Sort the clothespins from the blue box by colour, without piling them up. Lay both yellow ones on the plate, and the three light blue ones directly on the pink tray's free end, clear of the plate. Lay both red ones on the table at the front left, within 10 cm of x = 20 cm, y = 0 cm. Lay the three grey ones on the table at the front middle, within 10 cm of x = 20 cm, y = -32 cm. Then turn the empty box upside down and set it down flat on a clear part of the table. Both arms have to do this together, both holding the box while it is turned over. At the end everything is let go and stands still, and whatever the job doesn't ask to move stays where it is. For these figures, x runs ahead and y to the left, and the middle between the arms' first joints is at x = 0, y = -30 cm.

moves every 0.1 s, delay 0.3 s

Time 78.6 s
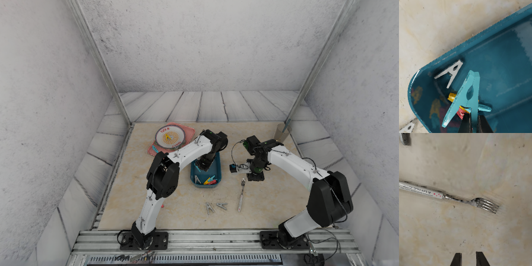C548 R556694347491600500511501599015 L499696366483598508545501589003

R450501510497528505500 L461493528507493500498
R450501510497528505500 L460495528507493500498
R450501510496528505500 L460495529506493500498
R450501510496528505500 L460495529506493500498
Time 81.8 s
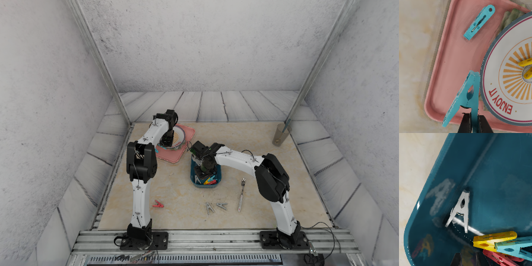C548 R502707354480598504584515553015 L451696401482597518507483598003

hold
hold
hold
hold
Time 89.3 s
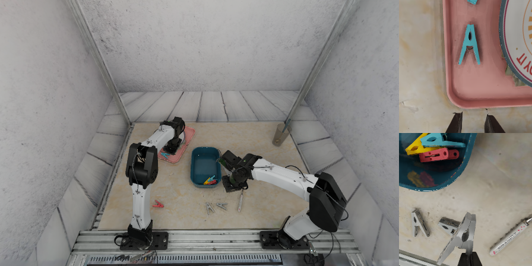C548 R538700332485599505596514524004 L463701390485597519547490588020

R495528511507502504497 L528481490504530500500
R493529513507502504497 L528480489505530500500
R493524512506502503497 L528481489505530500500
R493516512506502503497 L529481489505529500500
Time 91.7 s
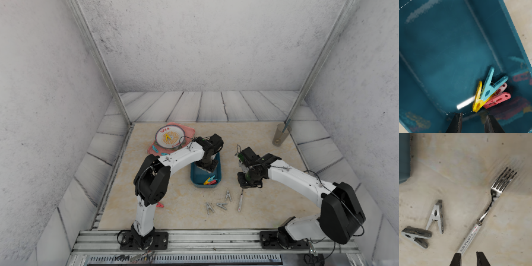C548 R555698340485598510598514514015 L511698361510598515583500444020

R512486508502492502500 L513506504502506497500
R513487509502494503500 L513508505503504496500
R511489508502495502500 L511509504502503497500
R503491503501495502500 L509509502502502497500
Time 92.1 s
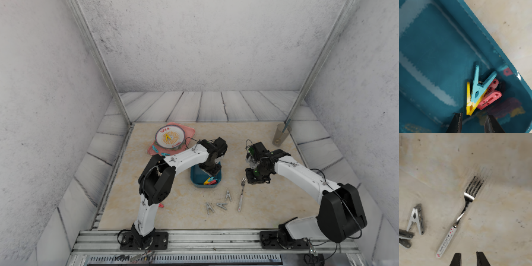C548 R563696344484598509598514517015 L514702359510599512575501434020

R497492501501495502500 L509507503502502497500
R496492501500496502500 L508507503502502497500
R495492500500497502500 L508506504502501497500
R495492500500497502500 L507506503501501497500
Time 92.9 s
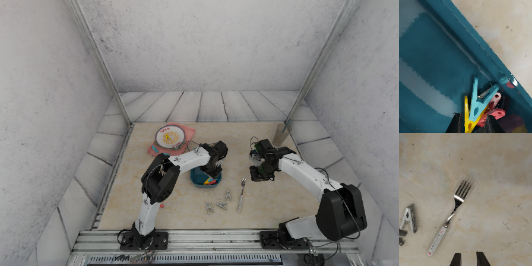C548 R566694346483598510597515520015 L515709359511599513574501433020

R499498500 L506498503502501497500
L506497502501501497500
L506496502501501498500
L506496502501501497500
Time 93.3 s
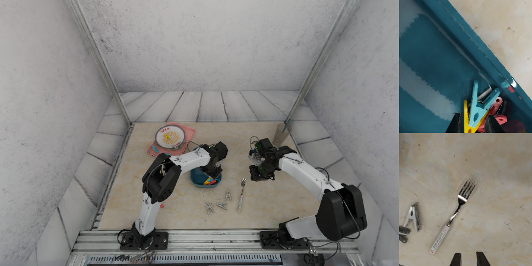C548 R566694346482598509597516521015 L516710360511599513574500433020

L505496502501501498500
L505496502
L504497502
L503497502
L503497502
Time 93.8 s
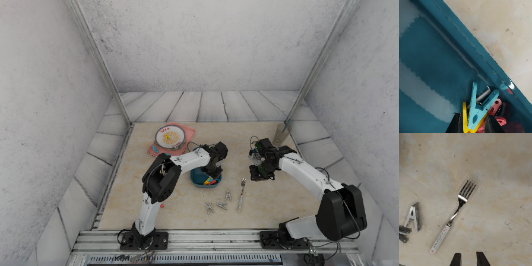C548 R566694346482598509597516521015 L516710360512598513574500433020

L502497502
L501498501
hold
hold
hold
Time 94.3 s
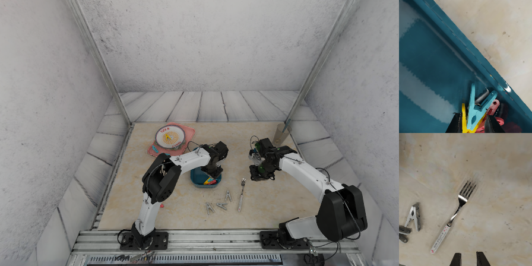C548 R566694346482598510597516521015 L517710360513598513574499432020

L502502503498502498500
L504505505496504495500
L504511505497504496500
L502517504497502497500
L500520503
L499522502
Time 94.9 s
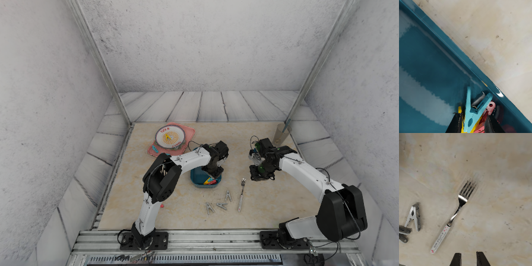C548 R566694346482598510597516521015 L519711361517598511571496430020

L497522501
L495522500
L495519500
L495516500
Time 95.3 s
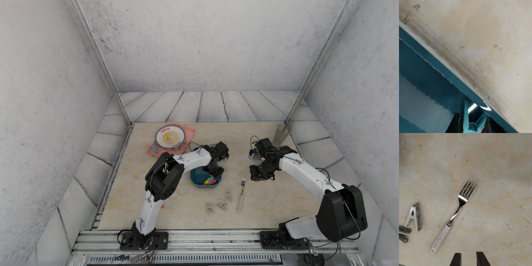C548 R566694346482598510597516521015 L521715362519598511570494429020

L494512499
L493509499
L493508498
L492508498
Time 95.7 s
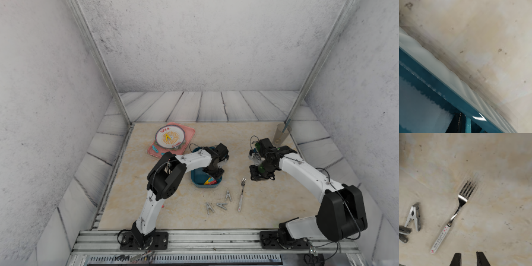C548 R566694346482598510597516521015 L521717362519598511570494429020

L492508498498499502480
L492508498498499502480
L492508498498499502494
L493508498
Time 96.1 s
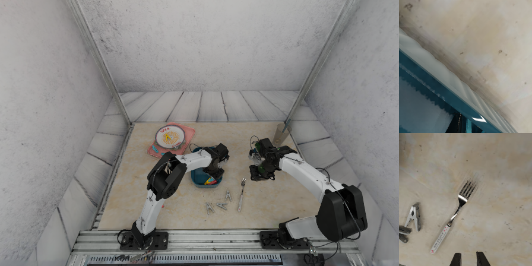C548 R566694346482598510597516521015 L521717362519598511570494429007

L493507498
L494507498
L493494497
L491482495
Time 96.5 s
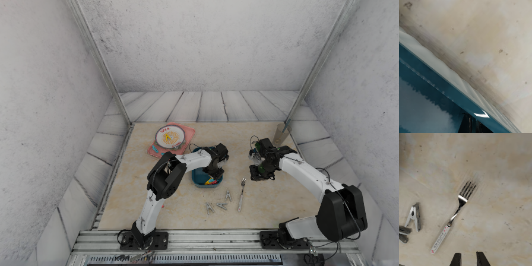C548 R566694346482598510596516521015 L521717362520598510570493429003

L490469494
L489456495
L491444497
L496434500504500498498
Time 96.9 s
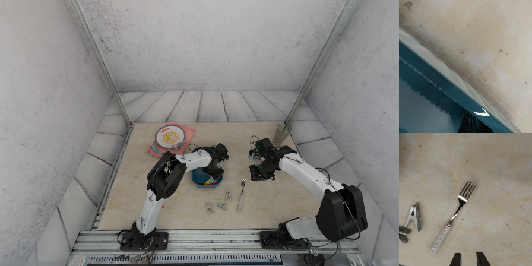C548 R566694346482598510596516521015 L519717360517598507571493430003

L497433500504500497498
L495437498504500498498
L495453498
L495467497
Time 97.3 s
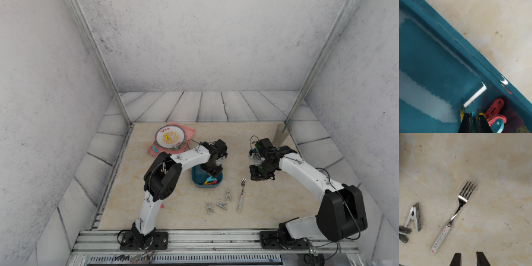C548 R566694346482598510596516521015 L518706360517598507571493430003

L496476498
L498479500
L499478502503500498498
L500478502504500498498
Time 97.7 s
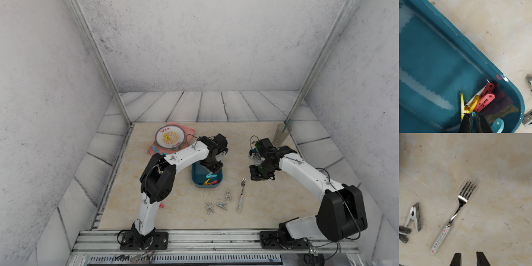C548 R566694346482598510596516521015 L517699359516598506571493430003

L501479503504500497498
L501483502503500498498
L501491502
hold
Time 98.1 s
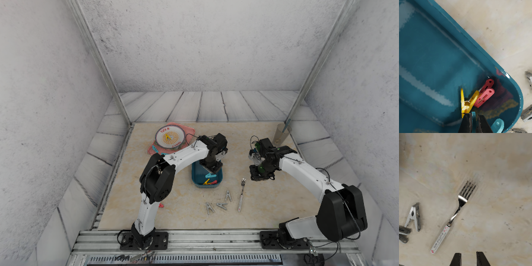C548 R566694346482598510597516521015 L516695359518598508571493430003

L499505499
L499505499
L500505500
L500505500
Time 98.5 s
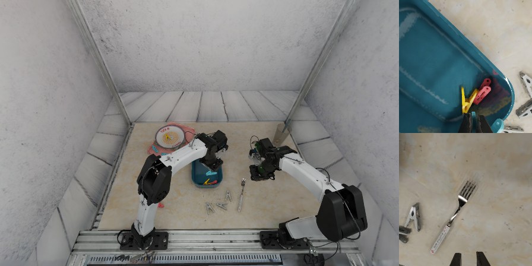C548 R566694346482598510597516521015 L517693360518598510571494429003

L500505500
L500505500
L500505500
L500504500
L500504500
L490505508501497500498
L479505516502494499498
L469504523504491498498
L466499527505489497498
L469490528508489495498
L472484529510490494498
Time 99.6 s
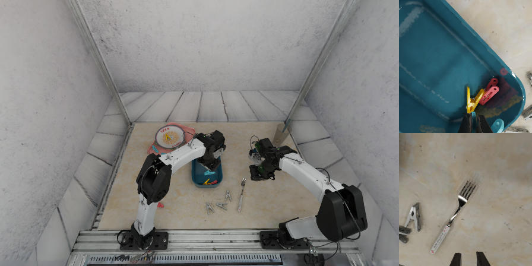C548 R566694346482598510597516521015 L511697363516598509574494434003

L472484528510490494498
L471486529510490495498
L470488529509490495498
L469489529509490495498
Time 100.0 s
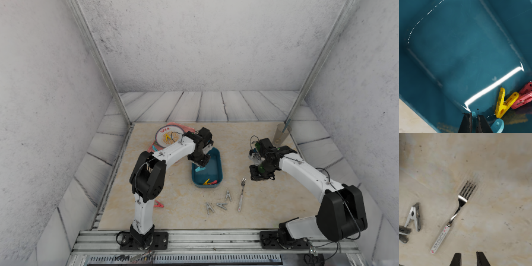C548 R566694346482598510597516521015 L498698372517597516583495445003

L470488529510490495498
L470487528510490495498
L471486529510490495498
L471486529510490496498
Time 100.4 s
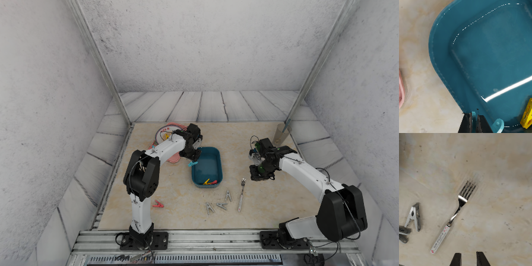C548 R566694346482598510597516521015 L488699380516596521589495454003

L470487530510490496498
L470488529510490496498
L470491529510489496498
L470495530509489496498
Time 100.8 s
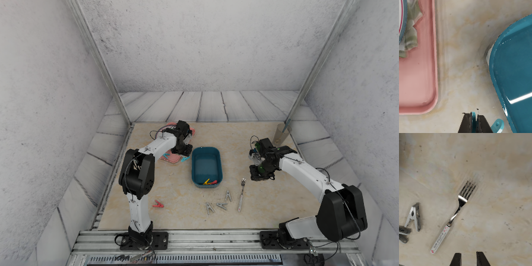C548 R566694346482598510597516521015 L477698388516595528594495465003

L473505528508489496498
L476515526507490496498
L484530520505493497498
L491539515503496498498
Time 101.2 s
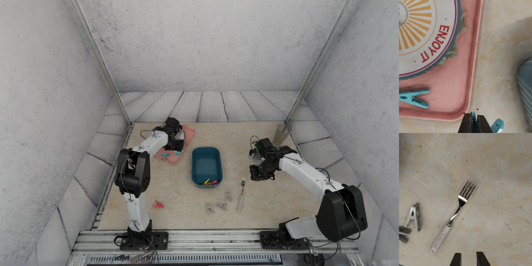C548 R566694346482598510597516521015 L464697397514591538597495477003

L498540511503498498498
L502537510505499498498
L503526509505499498498
L503517510506499498498
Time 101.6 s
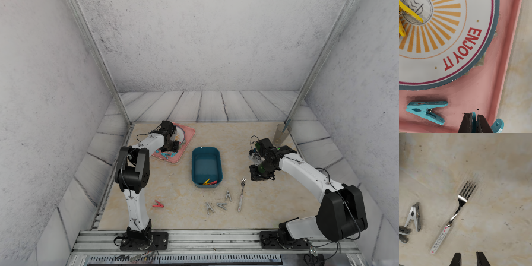C548 R566694346482598510597516521015 L460709399512592538598495481003

L503507511506499498498
L502504509505499498498
L502503506503499498498
L502503504
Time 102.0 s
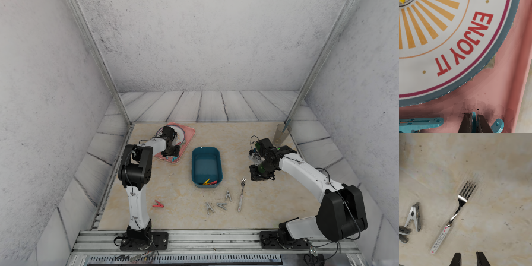C548 R566694346482598510597516521015 L460716400512591539598495481003

L501503502501499498514
L501502502501499498512
L502502502501499498509
L502502502
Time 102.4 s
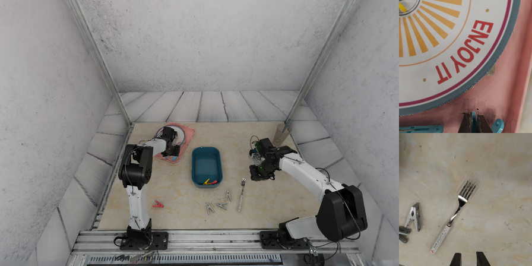C548 R566694346482598510597516521015 L460717401512590541598495481010

L502502501
L502502500
L502487500
L501473500
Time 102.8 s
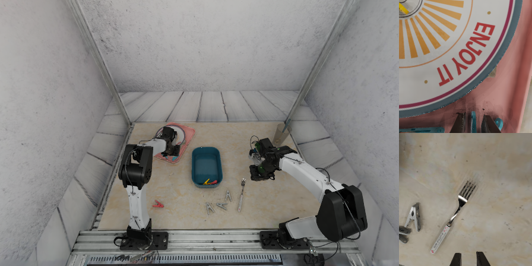C548 R566694346482598510597516521015 L460717402513590542598495482014

L500459500499503500500
L500445501499506501500
L504438497499509501506
L508438488498512502506
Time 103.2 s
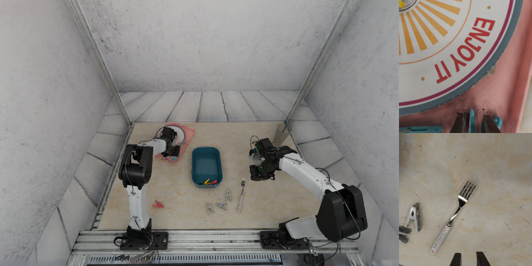C548 R566694346482598510597516521015 L460716401513591539598493482014

L517453475496513502500
L526467466495514502500
L533478460495514502500
L537482460496514502500
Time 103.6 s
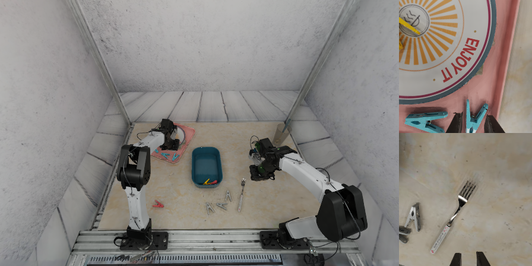C548 R566694346482598510597516521015 L461702401515592537597493476019

L534485459496513502500
L532485461496512502500
L530485463496511501500
L531484463497511501500
